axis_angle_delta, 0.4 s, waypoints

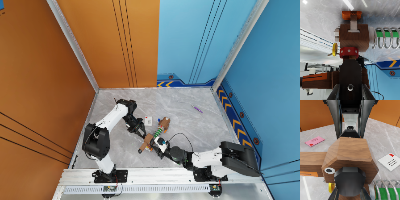R 159 40 114, 57 78 -25, 81 -59 -1, 31. L 206 105 154, -42 -57 -71, 81 -59 0, 31. Camera -113 53 892, 63 0 -78, -1 -100 -2

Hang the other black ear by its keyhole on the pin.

right position: 0.0 0.0 0.0; rotation: -0.19 0.22 0.96 0.4; gripper: 0.0
left position: -0.8 -1.1 0.0; rotation: -0.83 0.49 0.26 0.4; gripper: 0.0
